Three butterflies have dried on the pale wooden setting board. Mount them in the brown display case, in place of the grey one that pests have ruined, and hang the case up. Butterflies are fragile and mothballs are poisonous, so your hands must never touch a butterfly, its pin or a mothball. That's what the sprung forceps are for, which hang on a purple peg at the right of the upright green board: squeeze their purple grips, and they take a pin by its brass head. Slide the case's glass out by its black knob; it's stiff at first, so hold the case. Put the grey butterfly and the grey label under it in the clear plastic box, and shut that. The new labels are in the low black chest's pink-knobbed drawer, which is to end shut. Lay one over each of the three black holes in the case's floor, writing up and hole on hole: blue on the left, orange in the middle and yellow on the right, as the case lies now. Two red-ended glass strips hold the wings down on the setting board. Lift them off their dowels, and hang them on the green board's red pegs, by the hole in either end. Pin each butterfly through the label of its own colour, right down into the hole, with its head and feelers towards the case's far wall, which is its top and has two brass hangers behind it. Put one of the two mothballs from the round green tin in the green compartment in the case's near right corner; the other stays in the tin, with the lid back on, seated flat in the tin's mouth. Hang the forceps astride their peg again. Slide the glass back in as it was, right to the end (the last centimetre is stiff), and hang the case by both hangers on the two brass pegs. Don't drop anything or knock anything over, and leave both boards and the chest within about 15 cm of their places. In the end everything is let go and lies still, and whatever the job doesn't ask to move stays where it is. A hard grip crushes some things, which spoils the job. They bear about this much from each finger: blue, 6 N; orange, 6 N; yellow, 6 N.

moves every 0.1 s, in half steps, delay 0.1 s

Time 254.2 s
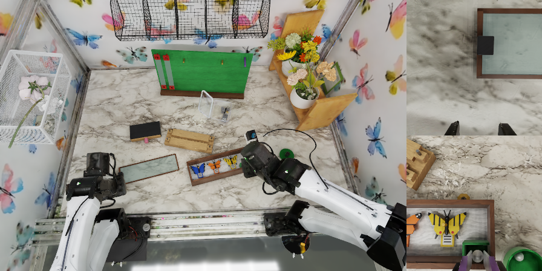C563 R539701326486582556597499525027 L420713304493596525597500525033

R498520499
R497520501
R498520499
R498520499
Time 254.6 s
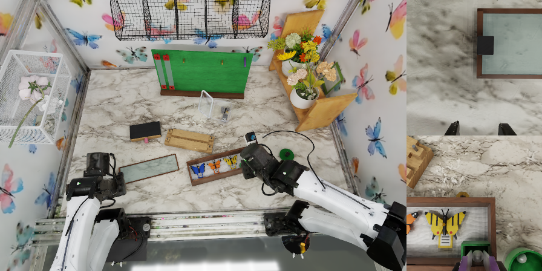C563 R539703326486582556597499525027 L420713304493596525597500525033

R498520499
R498516499
R498510499
R498504499
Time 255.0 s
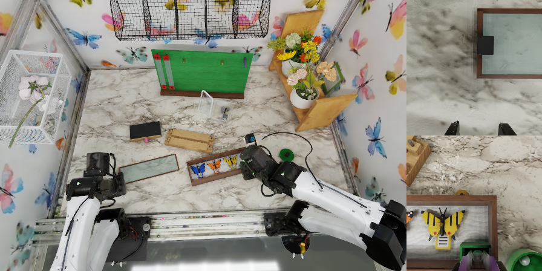C563 R539706326486581556597499525027 L420713304493596525597500525033

hold
R499504497
R501504498
R501504498
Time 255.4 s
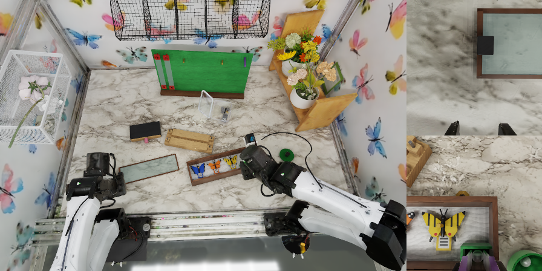C563 R539706327486581557597499525027 L420713304493596525597500525033

hold
hold
hold
R498500499497500501514
hold
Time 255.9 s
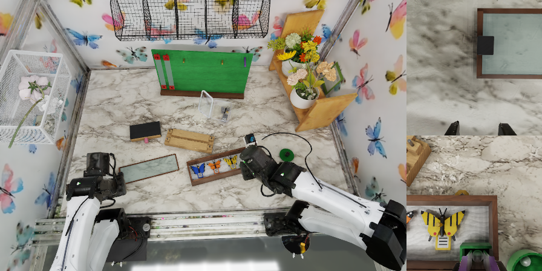C563 R539706326486581556597499525032 L420713304493596525597500525033

R498500499497500501496
R500500500497500501489
R500498500499500502494
hold
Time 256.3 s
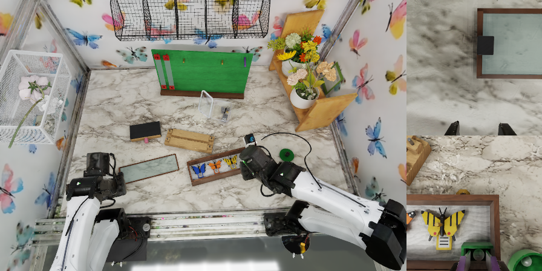C563 R538706326486582556597499525030 L420713304493596525597500525033

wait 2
R498486499
R500474500
R500458500
R500444500
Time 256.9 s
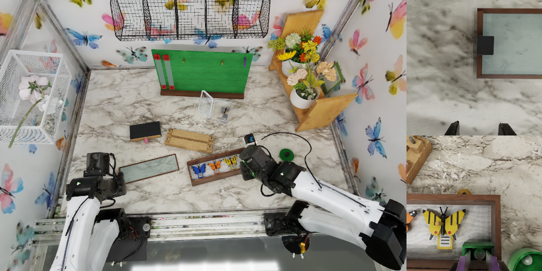C563 R538705326485582555597500526030 L420713304493596525597500525033

R503430504
R505422503504502500500
R507422521505506498500
R509426540506510496500
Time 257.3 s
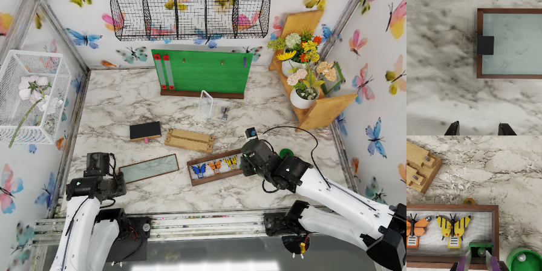C563 R537692328484580557597502525030 L420713304493596525597500525033

R511444564505514494500
R508462578503516490500
R506474577501514489500
R502474581503514490500
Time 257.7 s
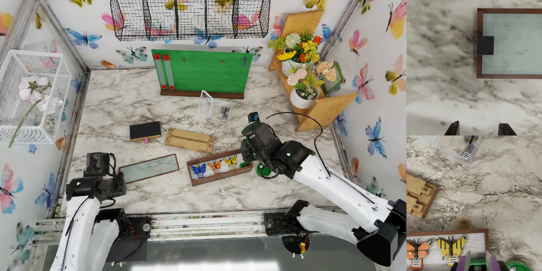C563 R537686340491581558599500515030 L420713304493596525597500525033

R502472586504514493500
R503474589504514493500
R503476593505512494500
R501478592505512494500
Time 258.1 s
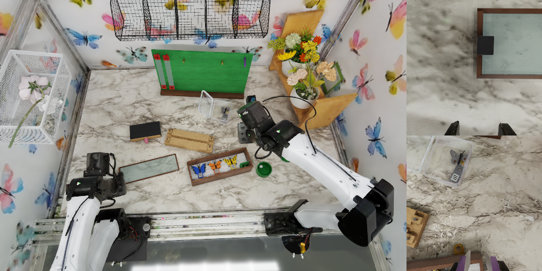C563 R537684353497582558600498507030 L420713304493596525597500525033

R500480594504510496500
R501478597506510496500
R503480597506510496500
R503482597507510499500
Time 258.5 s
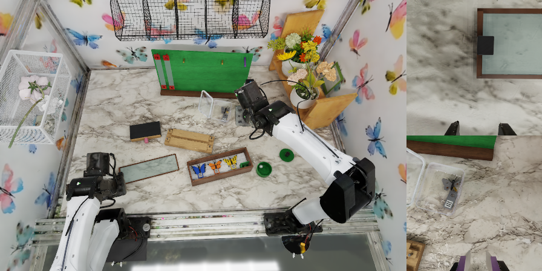C563 R537682366501581558600497502030 L420713304493596525597500525033

R501486570505506498500
R502488568505506498500
R500486572506504501500
R500484580506506501500
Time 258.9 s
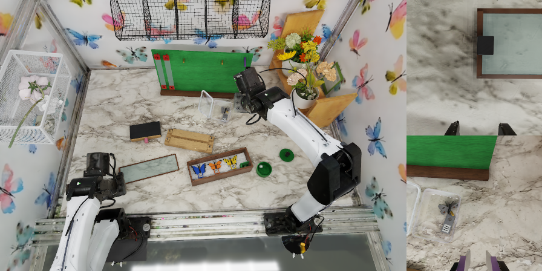C563 R537680378503580560600498497030 L420713304493596525597500525033

R504492564504504500500
R503494553
R501496543503500499500
R501494543504502500500
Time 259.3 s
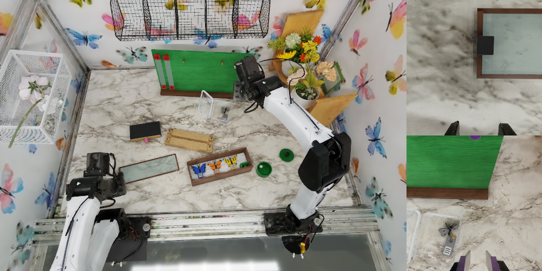C563 R537679388504579561600500494030 L420713304493596525597500525033

R501496538
R499498533
R499498529
R501498525
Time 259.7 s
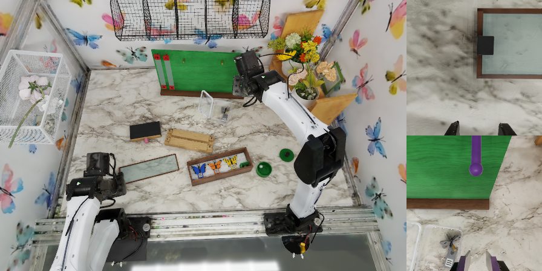C563 R537679392504578562600500493030 L420713304493596525597500525033

R504500524503500499500
R503500526
R501500525
R500498522
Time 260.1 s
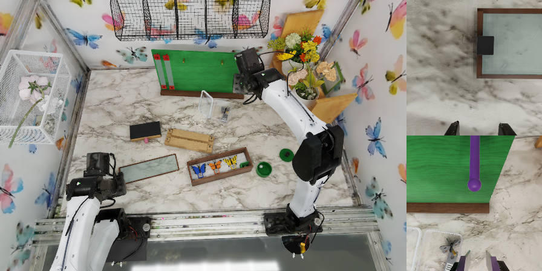C563 R538679394504578562600501493030 L420713304493596525597500525033

R498498517
R501500512
R501500512
R502500510
R502500510
R502500510
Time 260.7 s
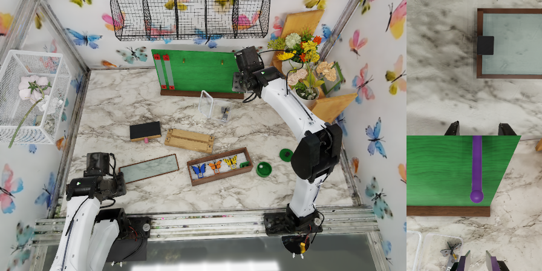C563 R537679395504578562600501493030 L420713304493596525597500525033

R501500507
R500498504
hold
hold
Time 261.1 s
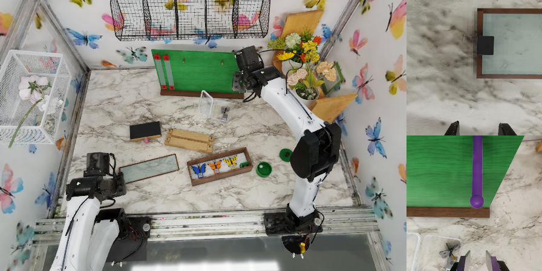C563 R537679396504578562600500494030 L420713304493596525597500525033

hold
R500496513504502502500
R498492526
R500488540508502502500
R501490547508500502500
R504496547
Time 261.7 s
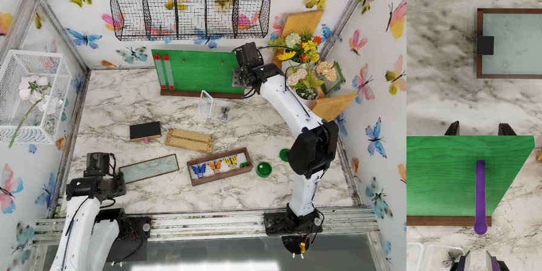C563 R538677402504575565600501493030 L420713304493596525597500525033

R502498546
R500500545
R499504538
R500512527494498499500
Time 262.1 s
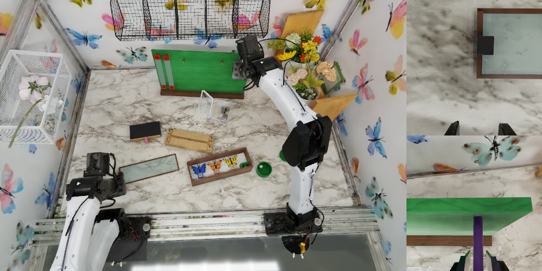C563 R538676410504573568600502492030 L420713304493596525597500525033

R502520519492498498500
R501530503485498499500
R499536493482498500500
R498536486482498500500
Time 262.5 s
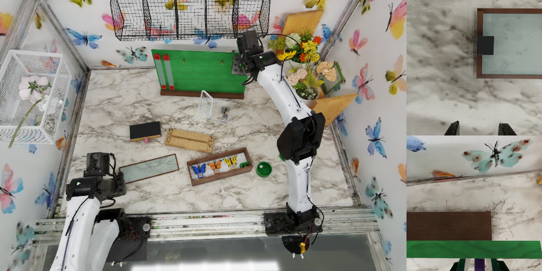C563 R538677414504574567600502492030 L420713304493596525597500525033

R498536481482498500500
R497534483484498501500
R498532486486500502500
R498532486485500504500
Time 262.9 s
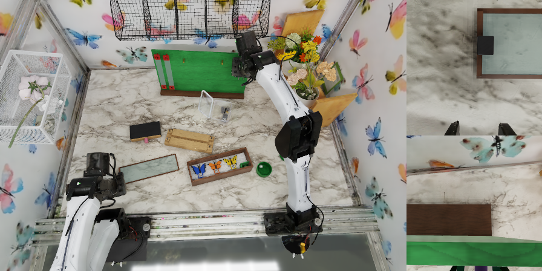C563 R538681413504578562600501493030 L420713304493596525597500525033

R498530486486500502500
R499522488489500504500
R499516488492500503500
R498514490492500503500
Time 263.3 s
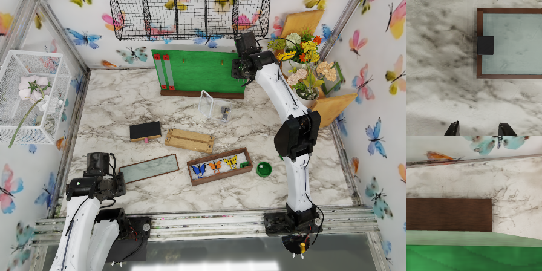C563 R538683413503580560600501494030 L420713304493596525597500525033

R498514490492500503500
R498512490495502502500
R499512493
R499510493
